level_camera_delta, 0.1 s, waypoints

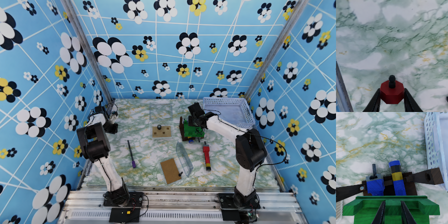R 174 778 562, 0 81 58, 100 2 -3, 23. L -380 853 532, 5 96 26, 98 0 -19, 29. Camera 896, 0 77 64, 100 0 0

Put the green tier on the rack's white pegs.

R492510510497499498477 L500499500501500500471
